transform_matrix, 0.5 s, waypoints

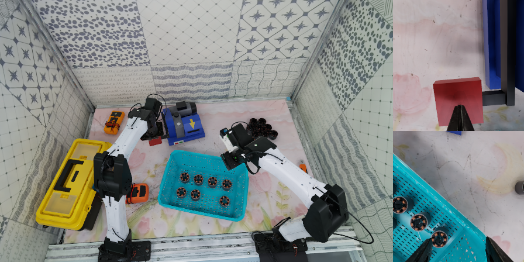R 305 -138 165, 37 15 -92, 45 -89 4, 63. L 467 199 116, 29 5 -96, 14 -99 -1, 2. Camera -108 22 995, 56 -2 -83, -6 -100 -1
right matrix: 0.812 0.452 0.369 0.305 0.429 -0.891 0.149 -0.138 0.396 0.037 -0.917 0.165; gripper: 0.063
left matrix: 0.947 0.137 0.291 0.467 0.129 -0.991 0.047 0.199 0.294 -0.007 -0.956 0.116; gripper: 0.002

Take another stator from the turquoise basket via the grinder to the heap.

right matrix: 0.660 0.695 0.285 0.255 0.648 -0.719 0.251 -0.085 0.379 0.019 -0.925 0.126; gripper: 0.062
left matrix: 0.947 0.139 0.291 0.467 0.130 -0.990 0.048 0.199 0.295 -0.007 -0.956 0.116
